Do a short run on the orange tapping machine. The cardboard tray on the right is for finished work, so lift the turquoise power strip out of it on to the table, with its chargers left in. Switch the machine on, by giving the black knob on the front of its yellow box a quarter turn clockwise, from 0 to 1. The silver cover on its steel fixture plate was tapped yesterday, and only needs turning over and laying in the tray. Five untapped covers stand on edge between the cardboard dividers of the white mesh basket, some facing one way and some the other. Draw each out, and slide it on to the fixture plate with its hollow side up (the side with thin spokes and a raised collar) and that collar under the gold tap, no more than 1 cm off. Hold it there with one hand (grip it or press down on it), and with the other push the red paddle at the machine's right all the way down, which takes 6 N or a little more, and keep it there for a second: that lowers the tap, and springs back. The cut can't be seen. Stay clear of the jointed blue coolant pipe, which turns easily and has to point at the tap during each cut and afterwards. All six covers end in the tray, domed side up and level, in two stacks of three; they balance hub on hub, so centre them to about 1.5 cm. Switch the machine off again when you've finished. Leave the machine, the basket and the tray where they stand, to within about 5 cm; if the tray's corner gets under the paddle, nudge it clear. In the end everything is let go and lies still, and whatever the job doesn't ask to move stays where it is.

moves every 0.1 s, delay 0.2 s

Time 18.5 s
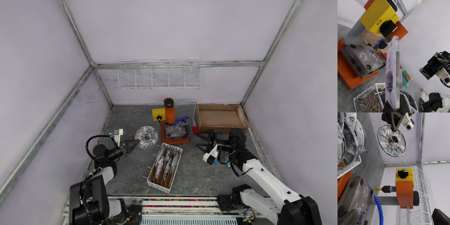C548 R532658343405511528492401513086 L457666347586499551538435435006

R494482492508493506500 L534492493563498538495
R497487493505495504500 L533491497566497538495
R498491494503496502500 L533489498568497539495
R498494495501497502500 L533486499570497539495
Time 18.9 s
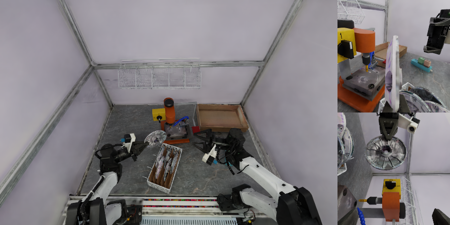C548 R529654341402502521498400502086 L471661341589500546546500411006

R498495496500497501500 L533482501571497538495
R499496497 L533476502574497537495
R499497498 L533472503575497536495
R500498499 L526473503566497531495
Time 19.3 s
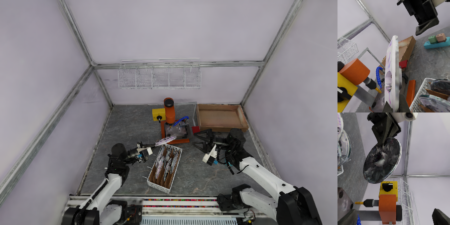C548 R528653340402501519499400501086 L484661339590504543530566431006

R500498500 L520473504557497525495
R500498501 L508477505539496516495
R500498501 L502479505525496509495
R500498501 L499480505515497503495
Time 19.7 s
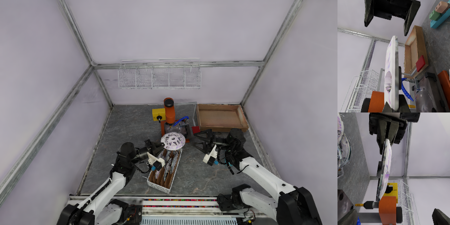C548 R528653340402501517499400501086 L493659338590505543504598480006

R500498501 L499479503511498500495
R500498501 L500478501509500499495
R500498501 L501477501507500498495
R500498501 L501479500506500498495
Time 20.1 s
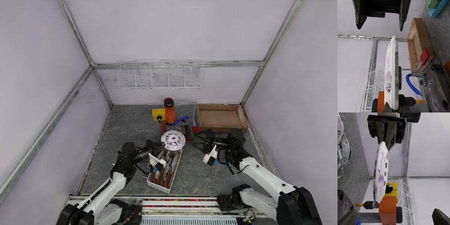C548 R528653340402501517499400501086 L493659339588506546497600491006

L500484499504500498495
L500491498
L500496499
hold
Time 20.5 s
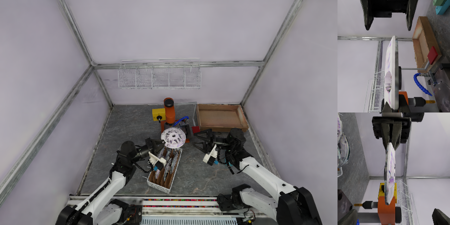C548 R528652340402500517500400501086 L494655339588503547498600497006

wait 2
R489502503
R479504506
R471505509
R471503512502503501500
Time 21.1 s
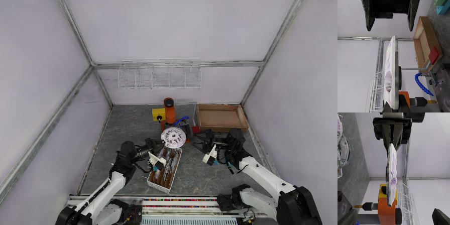C548 R526653340401501515499400502086 L494654339588503547499600497006

R471499514504504502494
R471497515504504502494
R481494512504504502460
R492493509504504502460
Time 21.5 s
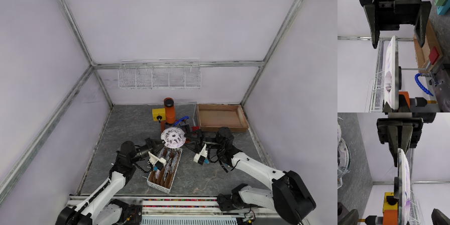C548 R514656342401503514497400504081 L494654339588502547499600497006

R500492505504504503460
R501493503503503502460
R501494502503502502467
R501498501501501501489
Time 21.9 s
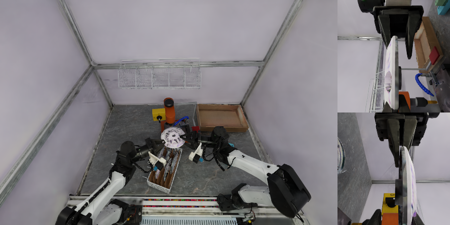C548 R512656344401502516498400502022 L494654339588503547499600497006

R501501500502501500495
R501502500502501500495
R501502500502501500495
R501503500
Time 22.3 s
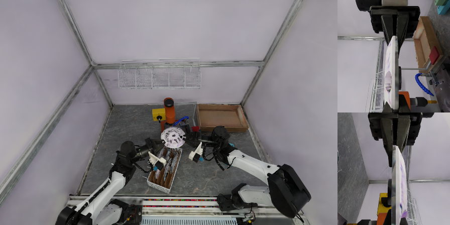C548 R512654344401500516500400502006 L494654339588502547499600497006

R501503500
R501503500 L500501499500500500537
R501503500 L500501500499500500537
L500502500499500500525
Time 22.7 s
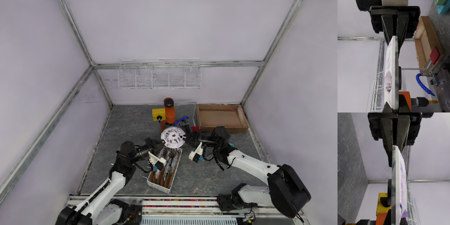C548 R512654344401500517500400501006 L494654339588502547499600498011

R500495500 L500508500497500501500
R500494500 L500508500
R499495500 L500507500
R512495501 L489507494
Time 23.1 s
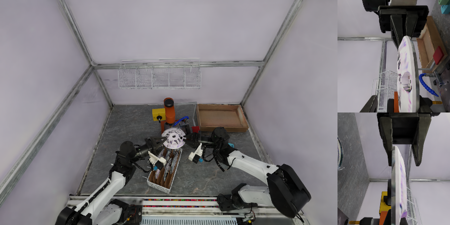C548 R513656344402501518499400500006 L494652339588500547500600500042

R524495502 L479507489
R545496507499502500495 L475510482492498502500
R560500509498505499495 L475515479485496502500
R563507520497516497495 L487524479474493503500
R559512529497526496495 L495536483465490503500
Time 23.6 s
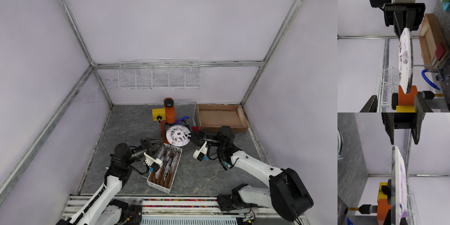C548 R522654348403500523499400499006 L488648336587498548501600502042

R555518540496536495495 L499543488456484503500
R555522549494543494495 L501541490453480502500
R557522555493547494495 L498538492453475501500
R560520557494550494495 L495539493453471501500
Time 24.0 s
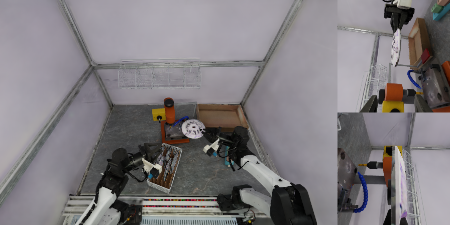C548 R543658359416505554496400503006 L489651327584513553502596473042

R559518555494549495495 L492540494453467500495
R560518555495549495495 L490538493453463500495
R558516554495549497495 L489537493453458499500
R556508552497548498495 L487536492453454498500
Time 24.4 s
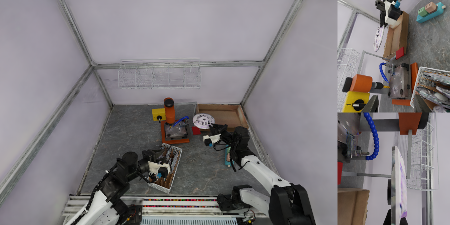C548 R558664373446514583493401513006 L492656322575532558511580442039

R555497552501548499495 L486537491454450497500
R556491552503549500495 L484536490456448496500
R557492551504550501495 L483534488458446495500
R556494550505551502495 L482529486461444494500
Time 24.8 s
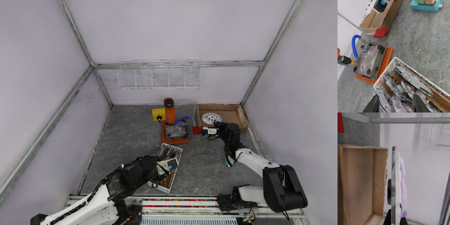C548 R573676388489529595495404529006 L496662316556558560537547420038

R554495546506551503495 L484533485461442495495
R552498542505550503495 L485538483460441497495
R547500534504545503495 L483546491466453503500
R543502528504542503495 L483550498472467507500
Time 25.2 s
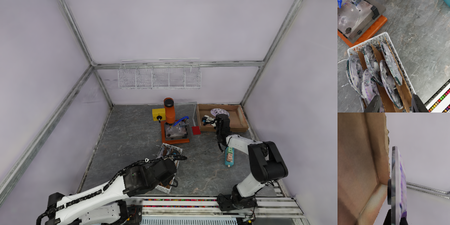C548 R587681404534533588506406532006 L498668312534578553577510436034

R539505521503538503495 L483539498481482508500
R536507518502535503495 L484525498488490507500
R535512514501532503495 L486515494493496507500
R535517512500530502495 L486512495495498507500
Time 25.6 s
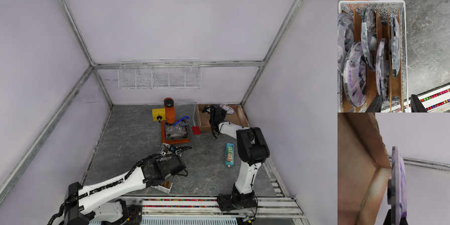C548 R597683416563533571519406527006 L497678312519589541593497464033

R533528508500525501495 L485511496496499508500
R530537505499520500495 L485511496496500508500
R525543500499514500495 L486510497497500508500
R522542501500509499495 L490509498498500507500
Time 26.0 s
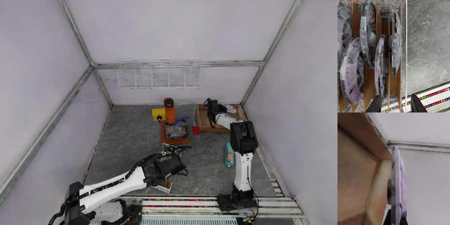C548 R605690423577536554529407521006 L497679312518590539594496466033

R515523500502506499495 L493507498499501505500
R510506501505505498495 L496505499
R506496501506504499495 L497502500
R505495500505504498495
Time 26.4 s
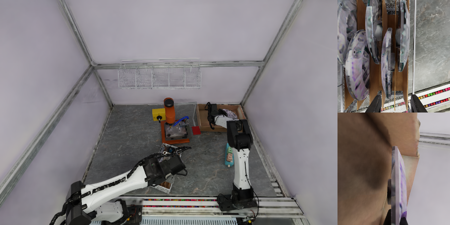C548 R610704423580538547531408524006 L494681311513592537594500467033

R506497499504504498495
R506497498503504498495
R505498498503504498495
R504500498501503499495
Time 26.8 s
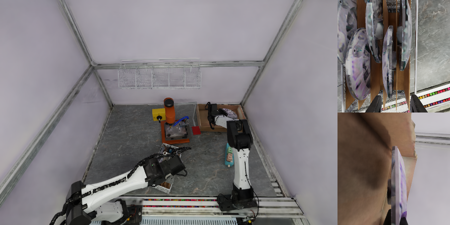C548 R610703424580537547531407521006 L494682311512592536594501466033

R503501498
R502502499 L500498501
R502502499
R501502500
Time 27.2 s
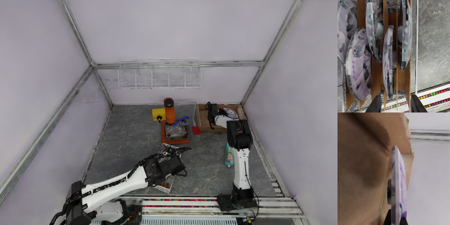C548 R611702423582535546530406518006 L494682311512592536594502466033

hold
hold
hold
hold
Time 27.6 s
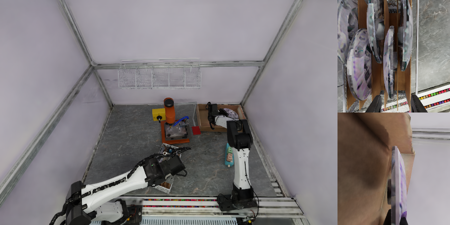C548 R612702423582535545530406518006 L494682311512592537594502466033

hold
hold
hold
R499498501
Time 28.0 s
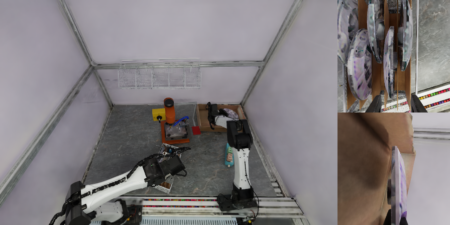C548 R612703423582535545530406519006 L494681311512592537594501466033

R500502502 L501509505
R501506503 L501518509
R501510503 L500526513499500500493
R502513504 L502528515500501499493
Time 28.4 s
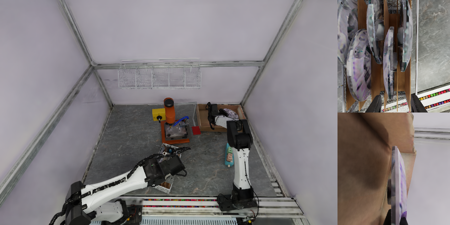C548 R612703423582536545530407519006 L493684312511592537594502467033

R503512504 L506519511
R503511505 L508511505499503498500
R502505505503499500495 L510504502499503498500
R500502504503499500495 L507504500
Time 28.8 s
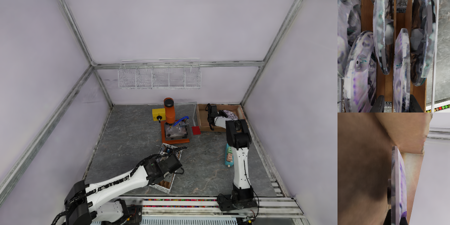C548 R612708423582536544530407520006 L492690315511592539595502467026

R500501503 L505505499
R500501502 L504505498497501500500
R500502502 L503505498497501501500
R500502501 L502503499
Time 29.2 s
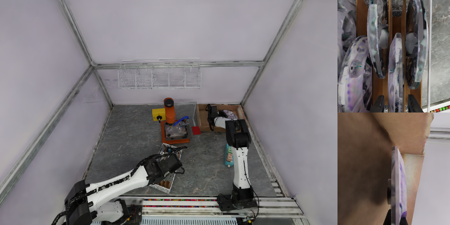C548 R613708424582535545530406518006 L493690316513591539594501466026

R500502501
R500503500 L501498500
R500503499 L501497500
R499504499 L501497501
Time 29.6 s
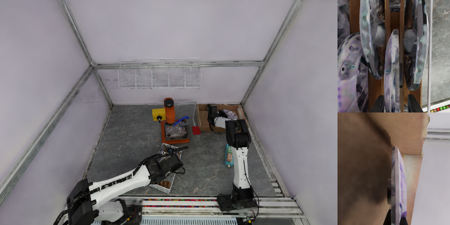C548 R613707424582534545529406517006 L493691315512592536594501466026

R499504499 L501497501
R499503499 L501497501
R499502499 L500498500
hold
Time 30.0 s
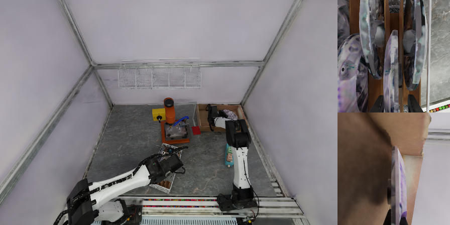C548 R613708424582534545530406518006 L494691315513592536594501466026

hold
hold
hold
hold
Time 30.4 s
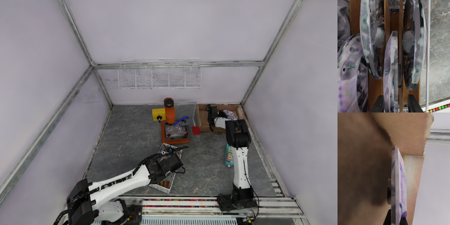C548 R613708424582535545530406518006 L494691315512592536594501466026

hold
R499502499497500504520 L500500500500500499473
R498503499495500508520 L500500500500500499473
R497504499493500512540 L500500500500500499491
R497502500494500514530 L499500501501499500495
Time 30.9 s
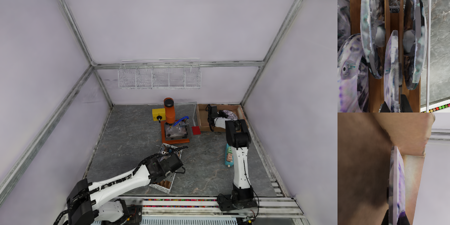C548 R612710424581537545531407520024 L494691315513592536594501465006

R490502496493500514517 L500485502503499499495
R482503492492500514500 L501470504506499498495
R477498490492500514500 L501451505509500497495
R474493490493500514500 L501438506512499496495
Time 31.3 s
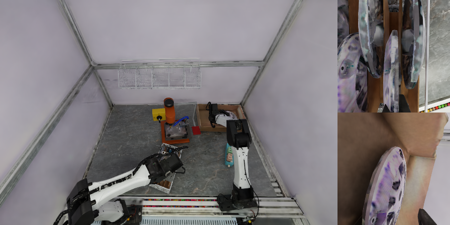C548 R612710424577547542540412524053 L494690315512593536594501465006

R474477490494500512500 L499429504515499495495
R477462491495500510500 L498425502515499494495
R481441489499501511500 L490428505516494490495
R483426486502502512500 L485431509517490484495
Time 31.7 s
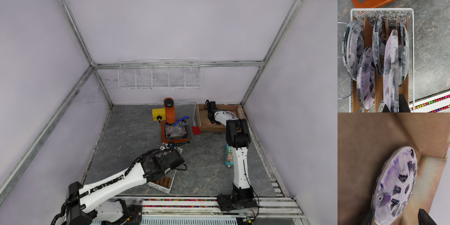C548 R606709422572558539550419530053 L495673316516588544594500465006

R482432480511503518494 L474453515514482474495
R479444476519505524494 L469470521511477464495
R476466471524507531490 L468485527506474456495
R474480474527508537493 L476490528503477451495
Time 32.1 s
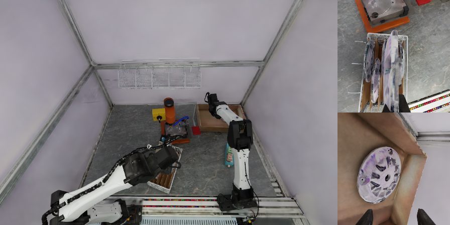C548 R602692421565563541559423524050 L491656318525579556596489473006

R469485476530512546487 L490486526502483449495
R465482478532515555490 L499481524502488448495
R461475477529520562485 L504477523502493450495
R460472476525523567490 L505475522502496452495
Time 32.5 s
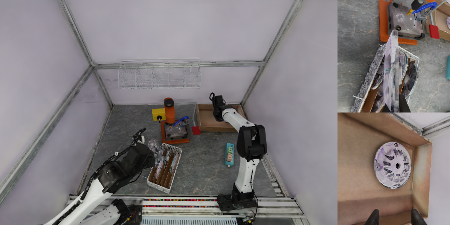C548 R596688409548572551583444502035 L475660325533569565588453504006

R458473473515526570485 L505475521503500455495
R455478468505527571489 L504476520504502457495
R446484463490529567488 L502478521505505458495
R439490455478529563494 L500479523506508459495
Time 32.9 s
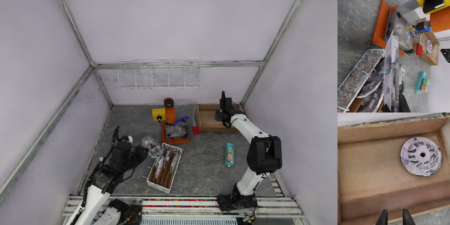C548 R587681401516577562596502473016 L469663332547558567561424523006

R432497453469526546492 L497483527509511464495
R426499455464522531500 L496487530512514469495
R426508460464515515500 L496491529517517477495
R435519461463510503500 L496491528522517483495
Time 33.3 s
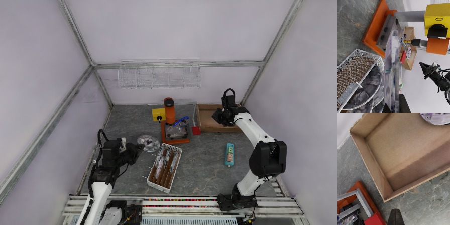C548 R572677393488585551572543446000 L462668340559544567528410533006

R453530462465508495500 L496490526525517488495
R466532465468507490500 L495490524526516490495
R486535471474506488500 L494490522525514492495
R499535476479505489500 L493491520525513494495
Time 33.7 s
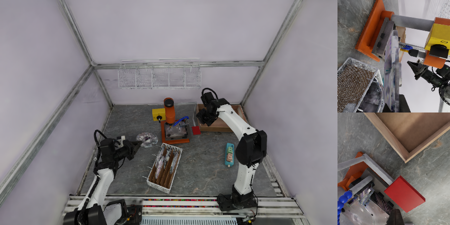C548 R548682388485595526566529431000 L457676350570530565512405530006

R507523480485504492500 L493491519524513495495
R507510485490502495500 L492493518523512496495
R505501488493501497500 L494493517522512496495
R504499489495501498500 L495490519523511497495
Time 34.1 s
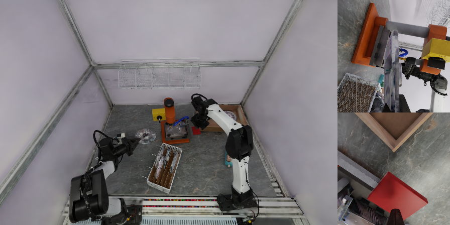C548 R545692384493599511565512425000 L452683359576517563504403522006

R503499489495501498500 L508489524523511498495
R503501489494501498500 L520491526522510499495
R503500490495500498500 L538490524519509500495
R502500493496500499500 L553490521517508501495
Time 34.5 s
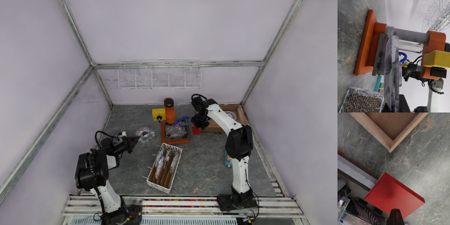C548 R545692383494599509565511425000 L450690367579507560497401516006

R501501495 L548488516515505502495
R500501498 L536490513513502502495
L523492510511500501495
L517493508510499501495
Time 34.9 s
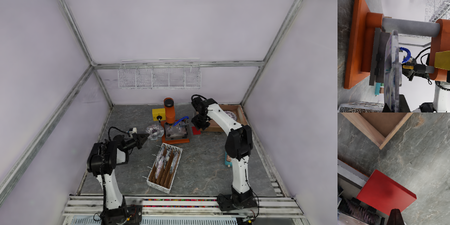C548 R546692381496600506565507424000 L465693373585503552498400510006

L511491506510500501495
L509487503511501501495
L505485502511501501495
L504485501511501501495
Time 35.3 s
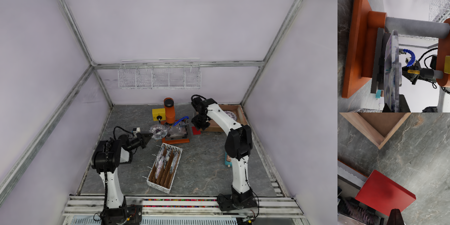C548 R546692381496600505565506424000 L470695375584504554498401510006

L504485500511501501495
L504485500511501501495
L504486500510502501495
L503488500509501501495
